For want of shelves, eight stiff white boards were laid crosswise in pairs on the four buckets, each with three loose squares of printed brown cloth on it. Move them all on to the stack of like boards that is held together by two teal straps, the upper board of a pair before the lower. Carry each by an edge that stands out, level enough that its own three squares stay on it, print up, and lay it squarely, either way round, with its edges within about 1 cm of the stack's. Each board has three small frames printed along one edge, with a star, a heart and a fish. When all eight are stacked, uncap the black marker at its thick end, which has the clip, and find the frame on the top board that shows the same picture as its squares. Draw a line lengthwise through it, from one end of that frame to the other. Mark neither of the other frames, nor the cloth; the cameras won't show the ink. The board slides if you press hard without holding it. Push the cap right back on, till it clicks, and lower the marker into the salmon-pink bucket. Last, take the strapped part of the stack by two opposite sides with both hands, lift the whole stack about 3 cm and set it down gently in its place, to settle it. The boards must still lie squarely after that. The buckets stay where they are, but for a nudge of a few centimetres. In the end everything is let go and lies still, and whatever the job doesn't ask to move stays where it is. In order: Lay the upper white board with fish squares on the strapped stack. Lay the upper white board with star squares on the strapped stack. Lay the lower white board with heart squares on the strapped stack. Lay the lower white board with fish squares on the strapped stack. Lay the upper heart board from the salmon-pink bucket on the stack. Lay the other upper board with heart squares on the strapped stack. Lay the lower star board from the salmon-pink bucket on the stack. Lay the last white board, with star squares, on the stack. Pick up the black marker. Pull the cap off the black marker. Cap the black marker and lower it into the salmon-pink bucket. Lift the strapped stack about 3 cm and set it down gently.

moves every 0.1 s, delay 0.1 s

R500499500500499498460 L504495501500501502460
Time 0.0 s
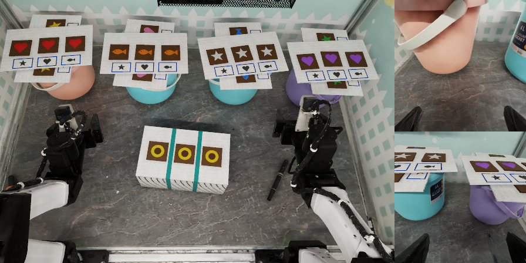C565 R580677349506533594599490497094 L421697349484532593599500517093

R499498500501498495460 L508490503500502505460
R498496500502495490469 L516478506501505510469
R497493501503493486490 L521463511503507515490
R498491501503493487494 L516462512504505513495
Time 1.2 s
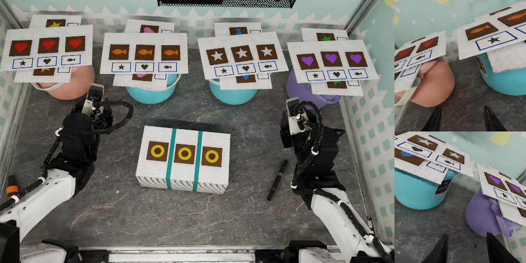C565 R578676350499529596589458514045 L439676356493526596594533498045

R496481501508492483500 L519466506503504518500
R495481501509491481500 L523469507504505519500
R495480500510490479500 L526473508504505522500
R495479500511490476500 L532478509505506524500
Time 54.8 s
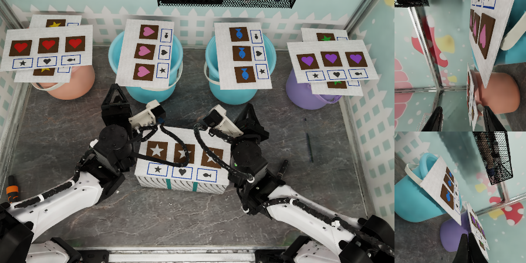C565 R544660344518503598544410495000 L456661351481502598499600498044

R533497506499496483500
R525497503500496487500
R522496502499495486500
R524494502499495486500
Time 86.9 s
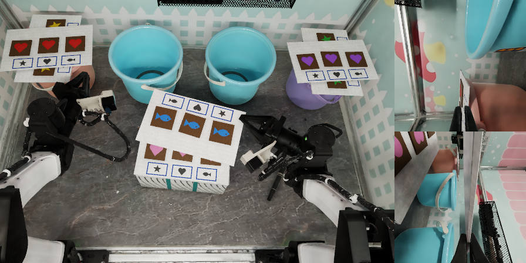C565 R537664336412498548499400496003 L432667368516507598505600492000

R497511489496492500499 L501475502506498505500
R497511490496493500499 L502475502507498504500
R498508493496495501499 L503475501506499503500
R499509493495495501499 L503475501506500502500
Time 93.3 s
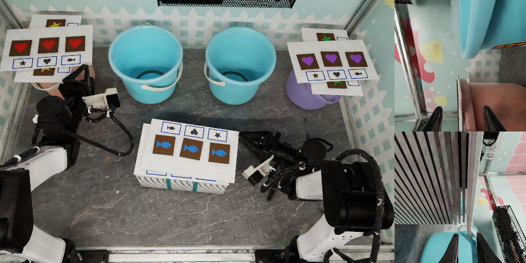C565 R541684333410500543500400500020 L432673373513507599499600494044

R509498500479500511500 L503483517508500499500
R502499498459498522500 L503478518508500499500
R501499498461498520500 L503481516506500499500
R501499499452498525500 L502487513504500499500
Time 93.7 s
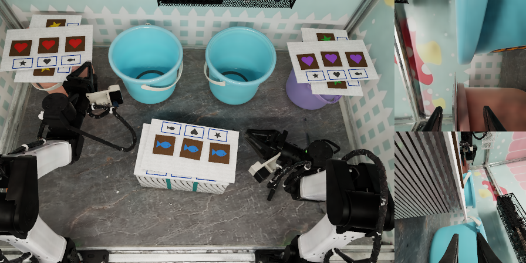C565 R545684334411500546510402518020 L432673378513503599499600497044

R501499499443498530500 L502490510
R501499499432498535500 L501490508
R501499499427498538500 L501490506
R498499497443497529500 L501490505
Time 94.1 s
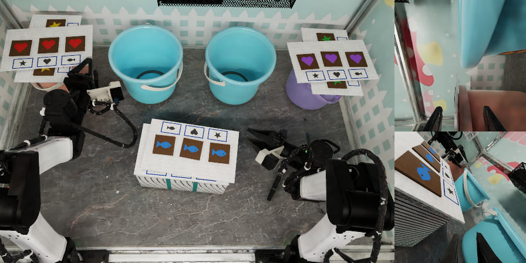C565 R545684334411499545533430564020 L432673380513503599499600498044

R496499495461495519500 L501490505
R494499493476494511500 L501490505
R492499492484493507500 L501492503
R491499492488493505500 L501497502
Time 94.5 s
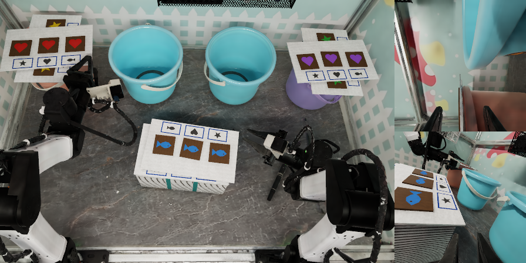C565 R544684333410500543541466585020 L433671381513501599499600499044

R491498492491494504500
R493498494493495503500
R496498495496496502500
R498498497497497502500
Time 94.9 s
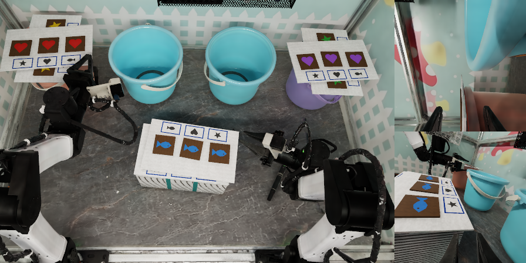C565 R542684332408500539538475589020 L433670381513500599500600500044

R499498497
R499498498
R499498498
R500498499
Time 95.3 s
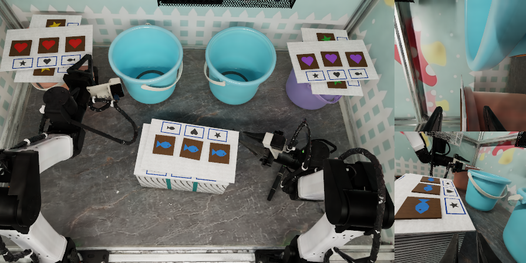C565 R541684331408500538537477590020 L433670381513500599500600500044

hold
hold
hold
hold
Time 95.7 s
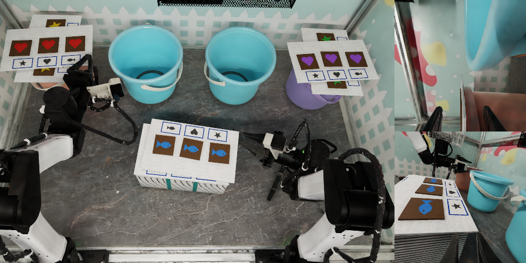C565 R541684330407499536536478591020 L433670381513500599500600500044

hold
hold
hold
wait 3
R500500500500501499481 L500500500500500500460
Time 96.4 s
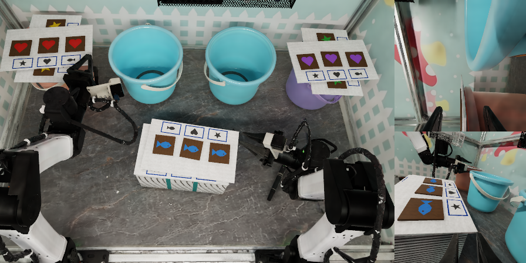C565 R541684331407499536536477591020 L433670381513500599500600500044

R500500500500501499481 L500500499500500500460
R500500500500501500493 L500500499500500501477
hold
R500498500
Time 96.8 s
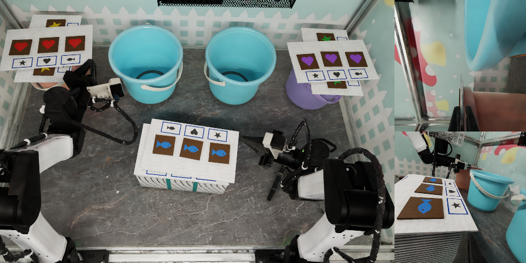C565 R541684331407500536536478591000 L433670381513500599500600500002

hold
R496498498501499500500
R493498495501497500500
R489499493501495500500
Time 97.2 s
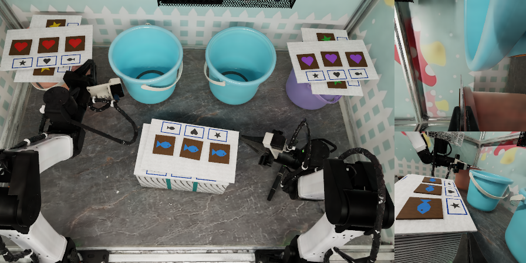C565 R541684331407500537536478591000 L433670381513501599500600499002

R487498492501495500500
R488499492501495500500
R491499493501496500500
R491499493501496500500
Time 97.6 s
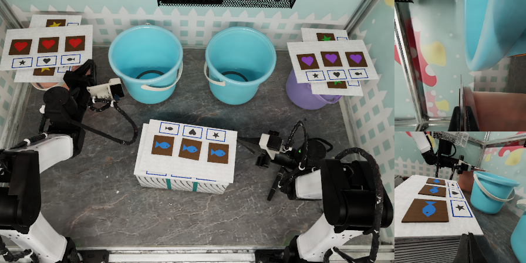C565 R538684329406500533533478592000 L433670381513501599499600500002

R490499492500495500500
R489500491500495500500
R492500493500496500500
R494500494500497500500
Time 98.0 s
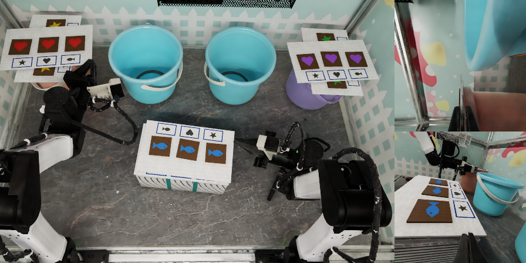C565 R536684328405499531530477592000 L433670381513501599499600500002

R496500495
R496500495
R497500495
R497500495
R497500496
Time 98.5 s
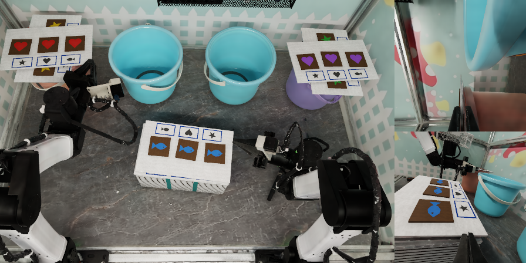C565 R535684328405499530529477593000 L433670381513501599499600500002

R498500496
R499500497
hold
hold
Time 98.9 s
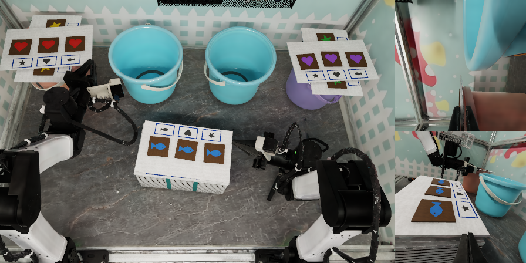C565 R535684327404499529528477593000 L433671381513501599499600499002

hold
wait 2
R504500500 L501494500
R507500500 L501489499501500499498
R513494499 L506479494
